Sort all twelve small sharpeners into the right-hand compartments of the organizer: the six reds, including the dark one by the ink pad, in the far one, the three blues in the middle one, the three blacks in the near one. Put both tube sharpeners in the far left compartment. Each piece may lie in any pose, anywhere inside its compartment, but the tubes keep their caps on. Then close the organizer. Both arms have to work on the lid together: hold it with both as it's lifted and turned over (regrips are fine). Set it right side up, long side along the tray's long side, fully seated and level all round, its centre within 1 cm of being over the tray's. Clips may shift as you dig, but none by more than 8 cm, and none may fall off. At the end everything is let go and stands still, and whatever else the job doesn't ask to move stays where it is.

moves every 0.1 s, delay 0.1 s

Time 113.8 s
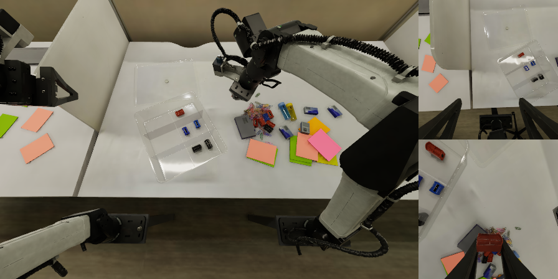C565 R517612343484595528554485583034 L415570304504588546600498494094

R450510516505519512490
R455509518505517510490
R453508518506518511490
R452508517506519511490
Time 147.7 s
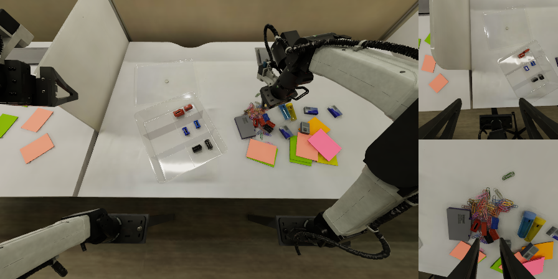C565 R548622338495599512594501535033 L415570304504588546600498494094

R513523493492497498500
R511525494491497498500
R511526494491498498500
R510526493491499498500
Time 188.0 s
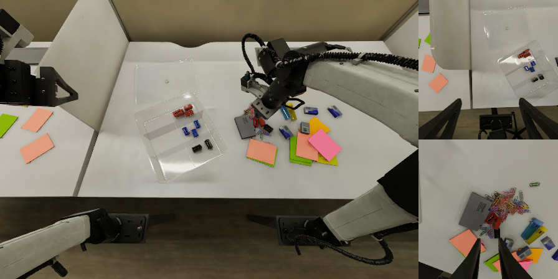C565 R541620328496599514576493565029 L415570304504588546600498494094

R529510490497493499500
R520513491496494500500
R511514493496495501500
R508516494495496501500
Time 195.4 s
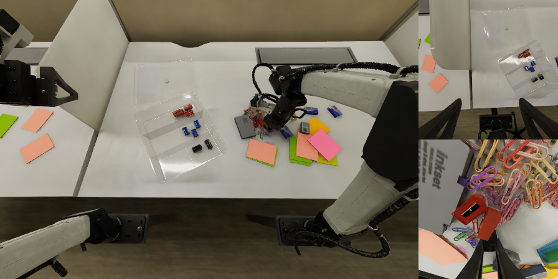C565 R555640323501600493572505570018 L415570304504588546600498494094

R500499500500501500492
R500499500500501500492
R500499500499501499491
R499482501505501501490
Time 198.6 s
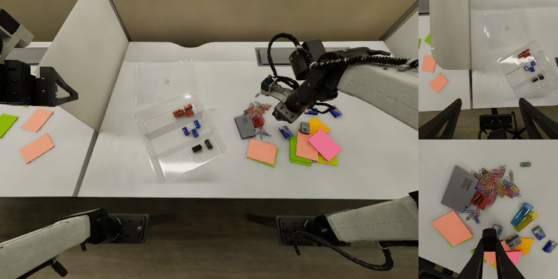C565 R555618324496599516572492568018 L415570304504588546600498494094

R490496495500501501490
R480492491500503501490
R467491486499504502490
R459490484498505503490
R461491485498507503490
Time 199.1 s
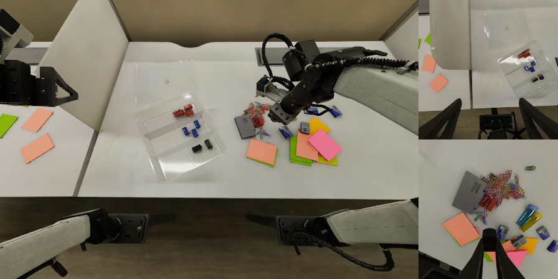C565 R548616321494599515574494567018 L415570304504588546600498494094

R461491487498509504490
R459490489499509504490
R456490489500510505490
R469492494500508504490
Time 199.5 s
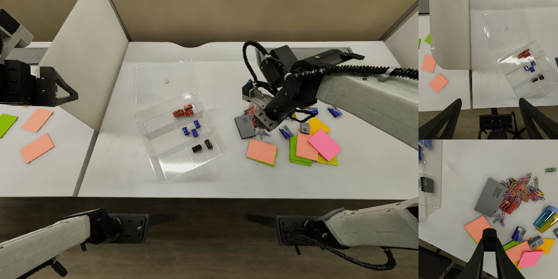C565 R536615314492599512577499564018 L415570304504588546600498494094

R469495494500508504490
R466496493499509504490
R456496491499509505490
R464498494499506504490
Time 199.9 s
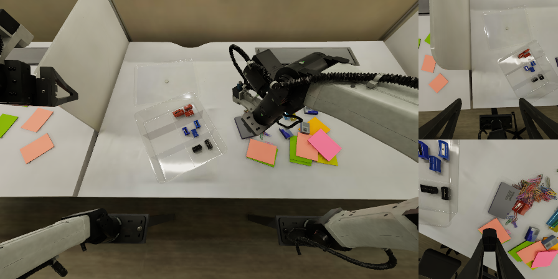C565 R526614310490599512581502558018 L415570304504588546600498494094

R465502495498507503490
R464505494497508503490
R455506490497509503490
R464506493497506502490
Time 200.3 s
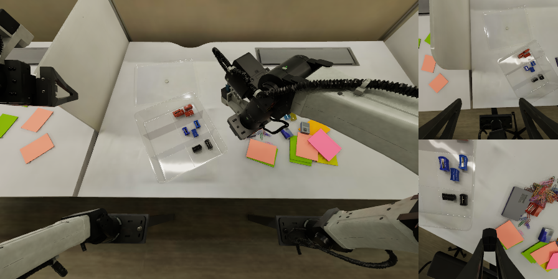C565 R516612306487598512584505553018 L415570304504588546600498494094

R464507493497507502490
R462509494497507503490
R455510490497507503490
R451517487496505501490
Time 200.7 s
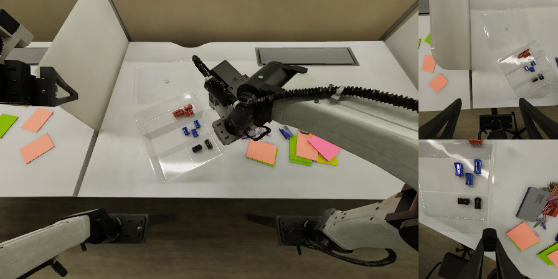C565 R506612302485598510587508548018 L415570304504588546600498494094

R452523489496506500490
R465522496497505499490
R475530499496505497490
R482534503496503495490
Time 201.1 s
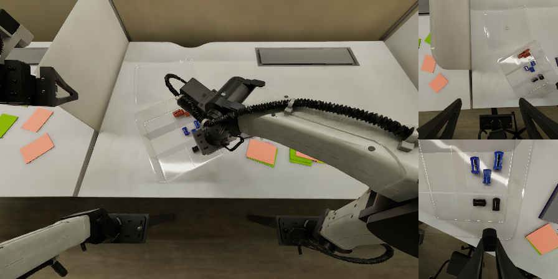C565 R495617296487599506589509545018 L415570304504588546600498494094

R484533505496502495490
R486533504497500495490
R488528504498500496490
R488525504498499497490
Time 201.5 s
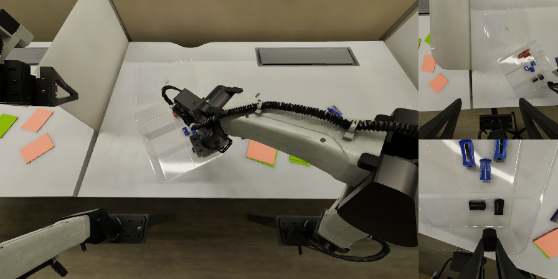C565 R494626296493600501591506542018 L415570304504588546600498494094

R488523505499499497490
R488522505
R489518505500499499490
R489517505500499499490
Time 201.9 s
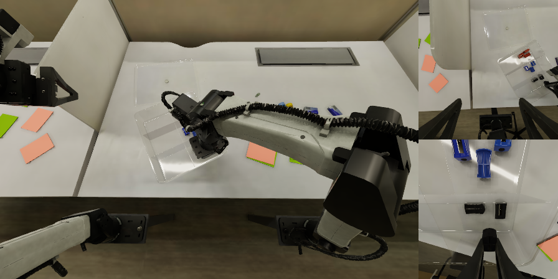C565 R493630296496600499591504542018 L415570304504588546600498494094

R489518505500499499490
R489520505499499498490
R489521505
R488518505
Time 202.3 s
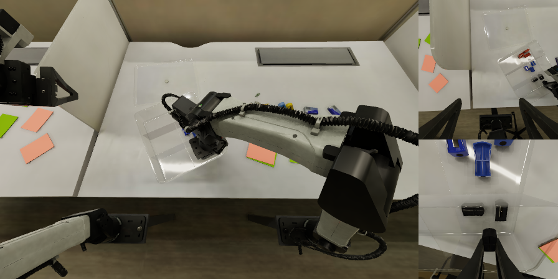C565 R493632296498600498591503542018 L415570304504588546600498494094

R489515505
R489513505
R489512505
R489512505
R489512505
R489512505
R489512505
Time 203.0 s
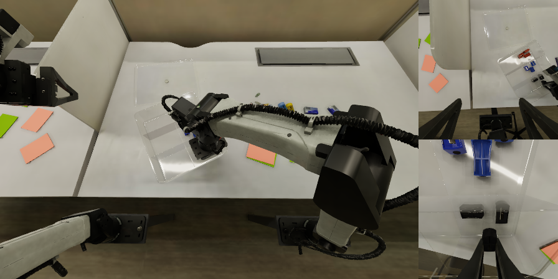C565 R493634296499600497591503541018 L415570304504588546600498494094

R491511504
R494506502
R496501502
R497499502
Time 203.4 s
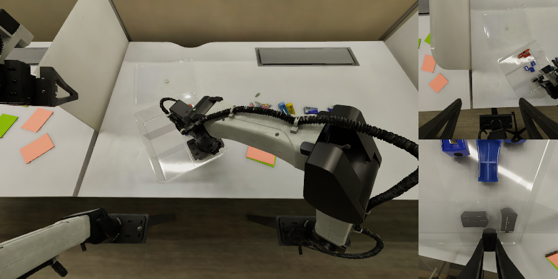C565 R491637297499600497591502542018 L415570304504588546600498494094

R498499502
hold
hold
hold
hold
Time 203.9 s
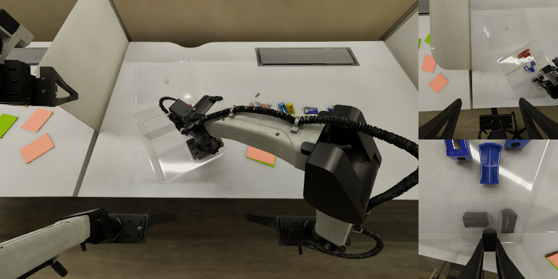C565 R491636297498600497591503542018 L415570304504588546600498494094

hold
R500501500500500499514
R500501500500500499509
R501501500500500499506
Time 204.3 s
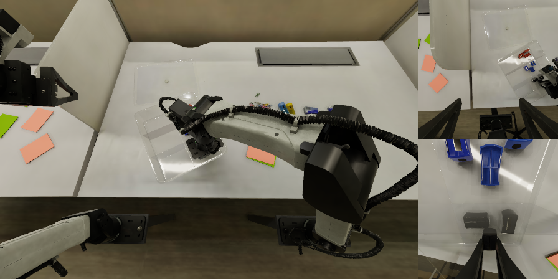C565 R490637297498600498591503542024 L415570304504588546600498494094

R502501500
R502500500
R502500500
R502500500
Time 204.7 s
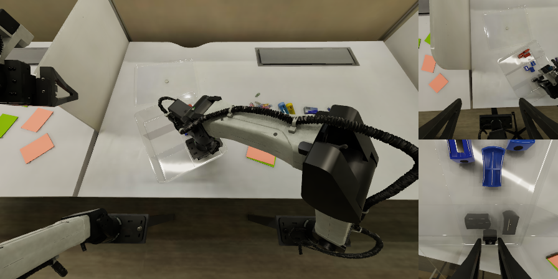C565 R490637297498600498591503542027 L415570304504588546600498494094

R503490499501500501500
R502480499503500504500
R502461500506500508500
R502443500509500512500
R506430501511498514500
R510429501512496514500
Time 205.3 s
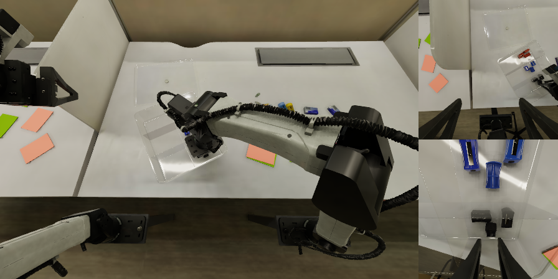C565 R489629298492600502590507543027 L415570304504588546600498494094

R520449505510491509517
R530469508508486503517
R539488513507480496510
R543496517506476493500
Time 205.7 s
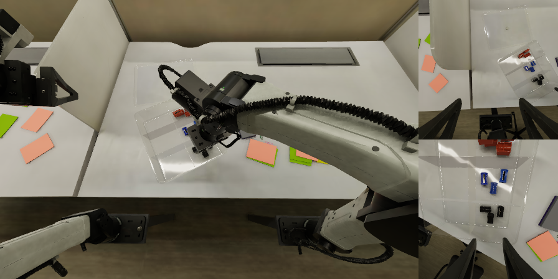C565 R492613300481598511586511550043 L415570304504588546600498494094

R543497517507473492500
R543496517507471493500
R543494516507470493500
R543493517507469493500
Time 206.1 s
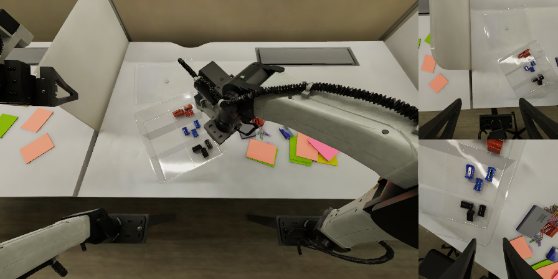C565 R503616307486598511573503568043 L415570304504588546600498494094

R542494516507469493500
R542496515506469492500
R542497515505469492500
R541497515505469493500
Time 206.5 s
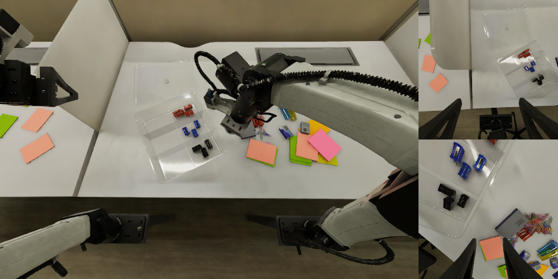C565 R515617314489599512553496585043 L415570304504588546600498494094

R542499515504469492500
R541501514503469492500
R540503513502469492500
R539506513501469492500
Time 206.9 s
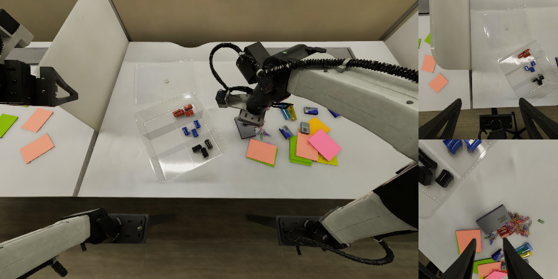C565 R527617321492599513529489595043 L415570304504588546600498494094

R536514512499473492500
R531520511496476492500
R521518506496483494500
R515518505496488496500
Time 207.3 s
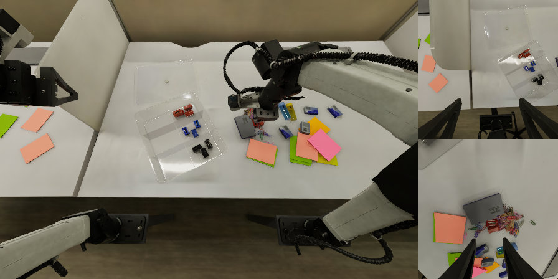C565 R538621325496599511506490599043 L415570304504588546600498494094

R511514505497492498500
R510514506496494499500
R510514506496496499500
R508509505498497499500
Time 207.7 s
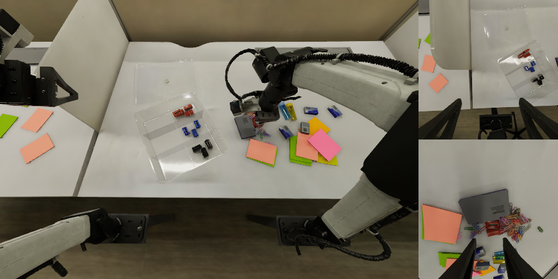C565 R541627327499600506498494600043 L415570304504588546600498494094

R507507502498498500500
R506505502
R506507503498499500500
R507508503
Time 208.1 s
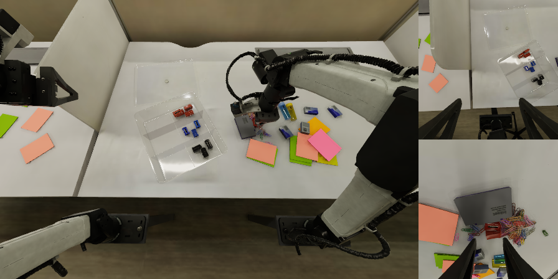C565 R542630327500600503497497600043 L415570304504588546600498494094

R506508503498499500500
R506506502
R505503502
R505501502
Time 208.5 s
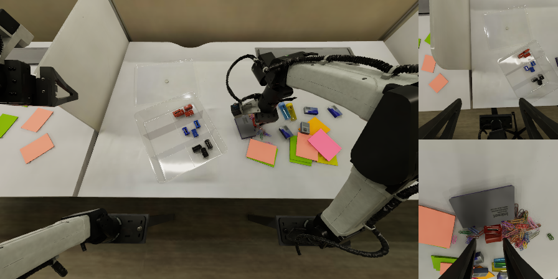C565 R542632328501600501497499600043 L415570304504588546600498494094

R504500502
R504499501
R504499501
R504500501
R504500501
R504499501
R504500501
R505500501
R505500501
R504500501
R504499501
R506503502498494500500
R507507503498488500500
R508510503497484499500
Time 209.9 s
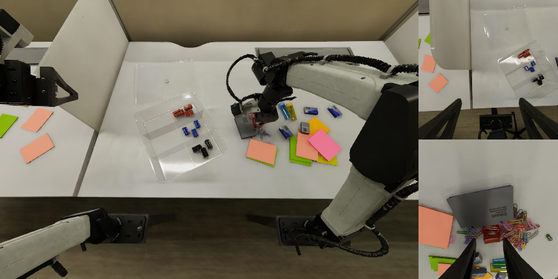C565 R542633329501600502494498600043 L415570304504588546600498494094

R509512501496481499500
R508510502497486499500
R507509501497491500500
R507508501497495500500
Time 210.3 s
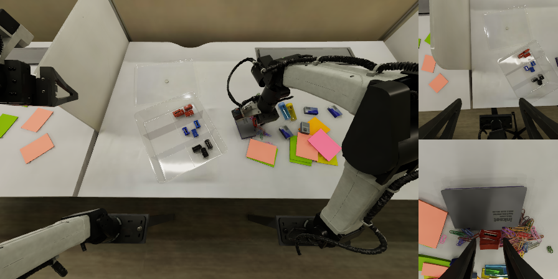C565 R544637329502600499480502598043 L415570304504588546600498494094

R506507501497497500500
R506507500497499500500
R505508499497499500500
R505505498
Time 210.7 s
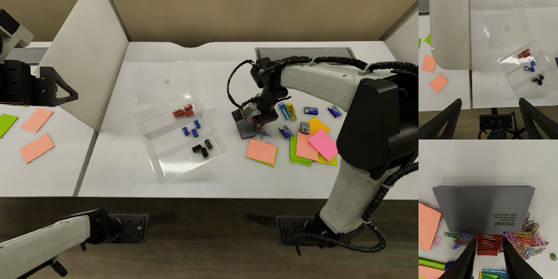C565 R544639330503600497478503597043 L415570304504588546600498494094

R506505498
R506505497
R506505497
R506505497
R506505497
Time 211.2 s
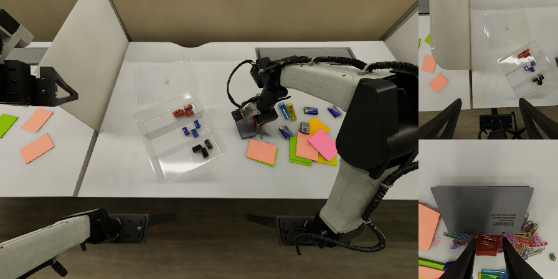C565 R544639330503600497477503597043 L415570304504588546600498494094

R506504497
R505504496
R504504496
R503504496
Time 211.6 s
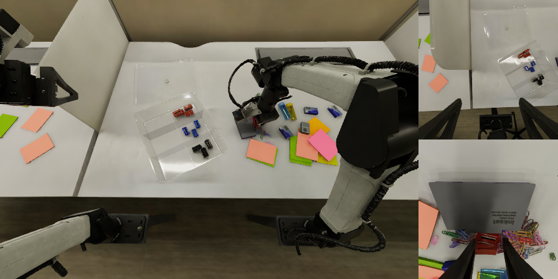C565 R545639331503600497476503597043 L415570304504588546600498494094

R503504496
R503504496
R503504496
R503504496
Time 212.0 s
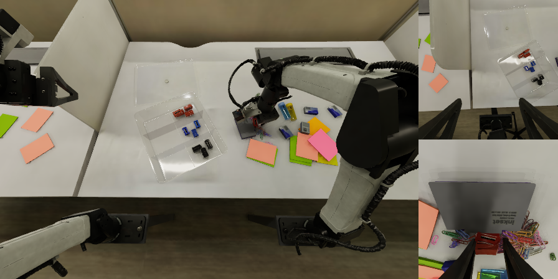C565 R545639331503600497476503597043 L415570304504588546600498494094

R503504496
R503504496
R503504496
R502504496
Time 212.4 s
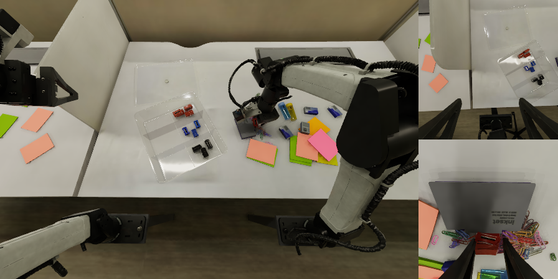C565 R545639331502600497476503597043 L415570304504588546600498494094

R502503496
R502503496
R502503496
R502503496
R501503496498500499480
R501503496498500499480
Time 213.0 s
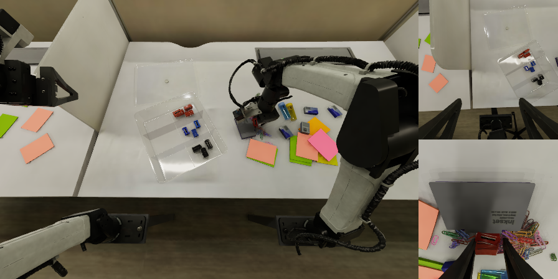C565 R545639331502600497477504597040 L415570304504588546600498494094

R501504496498500499487
R501503496499500499488
R501503496499500499488
R501486497503500500490
R501469497507500502490
R501453497512500503490
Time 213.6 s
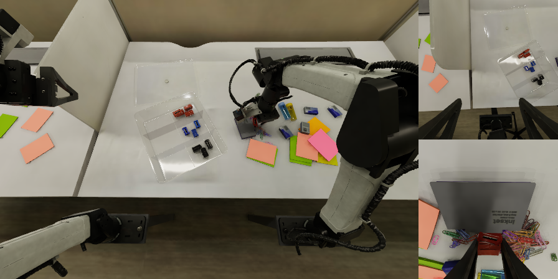C565 R545639331502600497477504597036 L415570304504588546600498494094

R500437498516500504490
R496429503520499505490
R494429504520499506490
R495449500514499504490
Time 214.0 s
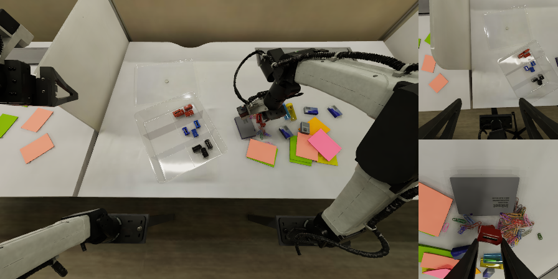C565 R547629330500600506478494597036 L415570304504588546600498494094

R495467498509499503490
R496477497506499502490
R496479497506499502490
R495478498506499502490
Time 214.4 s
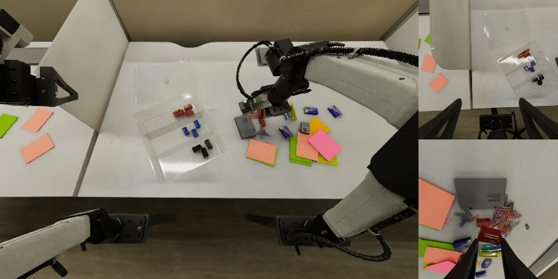C565 R547624331498599511478489597036 L415570304504588546600498494094

R495478498506499502490
R495477499506499502490
R495477499506499502490
R495477499506499502490
R495477499506499502490
R496477499506499502490
R496477499506499502490
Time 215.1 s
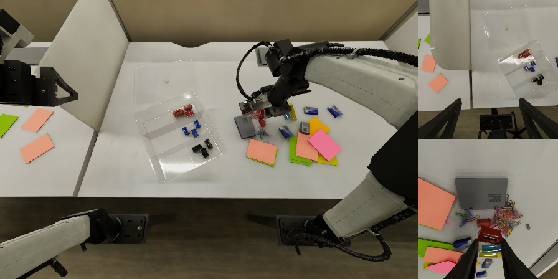C565 R547624330498599511478489597036 L415570304504588546600498494094

R497480499506499501490
R497485499504499501490
R498488498503499501490
R498488498503499501490
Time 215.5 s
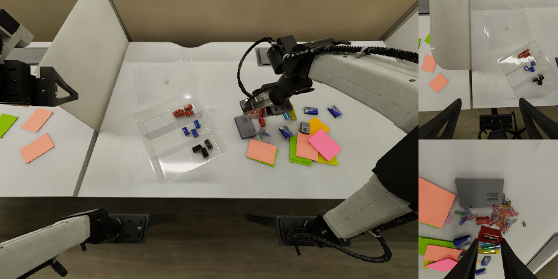C565 R547621331497599513478487597036 L415570304504588546600498494094

R497488498503499501490
R497488498503499501490
R498488498503499501490
R498488499503499501490
R498488498503499500490
R497488498503499500490
R498488498503499501490
R498488499503499501490
R486485501505497501490
R475482504506494501490
R462479507508492502490
R452476512510490503490
R452478513510491503490
R453485514509491503490
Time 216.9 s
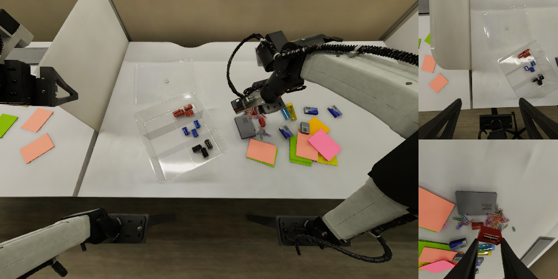C565 R537617331495598518470481593036 L415570304504588546600498494094

R453492515508491503490
R451495516509490503490
R448494518511489503490
R445492520512488504490
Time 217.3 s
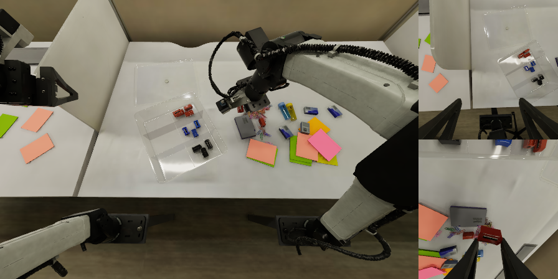C565 R525616333492597521461477589036 L415570304504588546600498494094

R443491523514487504490
R443491524514487505490
R443492523514487505490
R442491523514487505490
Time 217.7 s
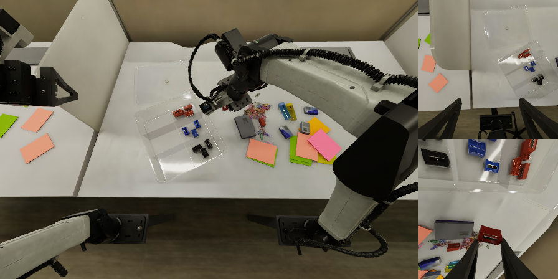C565 R511616336487596527451471582036 L415570304504588546600498494094

R441491522514487505490
R441491521514487505490
R441491520514487505490
R442493520513488505490
